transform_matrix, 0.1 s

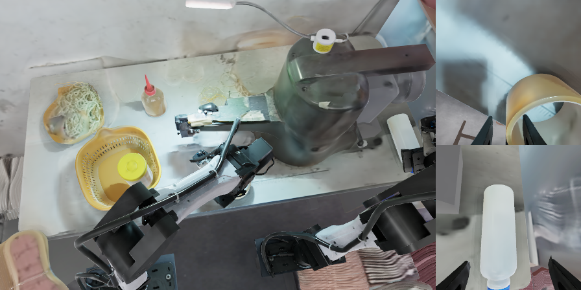R 206 -586 87, 64 -31 -70, -6 -93 36, 86. L 186 -46 39, 7 5 -100, 60 -80 0, 30. Camera -18 17 874, 38 -7 -92, -16 -99 1
right matrix: 0.769 -0.060 0.637 0.206 0.187 -0.931 -0.314 -0.586 0.612 0.360 -0.704 0.087; gripper: 0.086
left matrix: 0.796 0.601 0.072 0.186 0.598 -0.800 0.051 -0.046 0.088 0.002 -0.996 0.039; gripper: 0.030

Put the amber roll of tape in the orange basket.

right matrix: 0.769 -0.060 0.637 0.206 0.187 -0.931 -0.313 -0.586 0.612 0.360 -0.705 0.087
left matrix: 0.796 0.601 0.071 0.186 0.598 -0.800 0.052 -0.046 0.088 0.001 -0.996 0.038; gripper: 0.026
